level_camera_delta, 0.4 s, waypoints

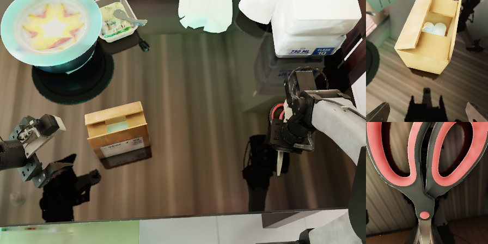R 282 843 288, 0 100 0, 98 0 -18, 13. L -251 758 248, 61 70 36, 51 -1 -86, 92. Camera 858, 3 92 39, 100 -4 0

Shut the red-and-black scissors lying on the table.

R501491492496500500531 L502495496487497512438
